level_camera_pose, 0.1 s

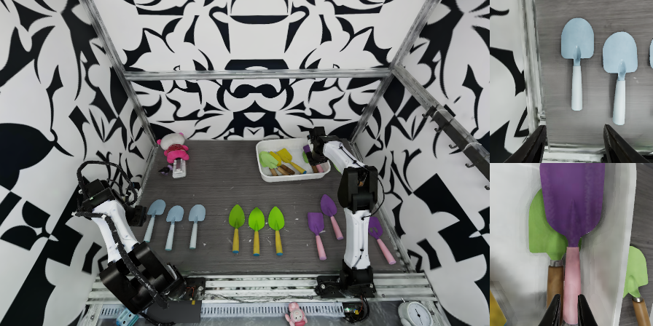R 363 822 664, 25 89 37, 93 -33 15, 19. L -403 737 321, -8 96 27, 100 9 -2, 59. Camera 895, 0 78 62, 100 0 0
R591705416525589537593467515019 L399684330492596527600509498059

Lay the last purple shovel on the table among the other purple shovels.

R592705418526588539593466514018 L401686329496597523600504498060
